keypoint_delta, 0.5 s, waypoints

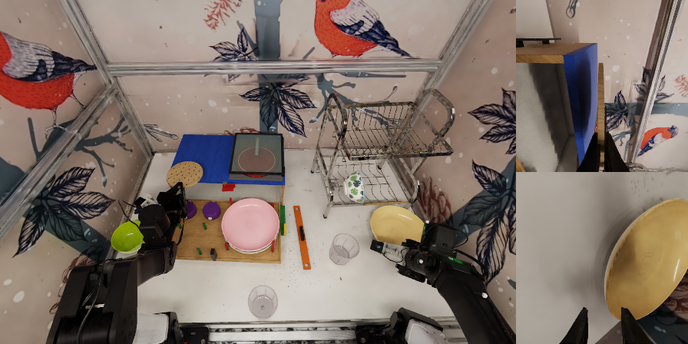R 448 730 260, 19 88 43, 35 -47 81, 28. L -261 607 447, 4 7 100, 1 -100 7, 5. Camera 797, -1 77 64, 100 1 0

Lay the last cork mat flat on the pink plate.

R500500500498502497501498504 L589422421563563482563552472
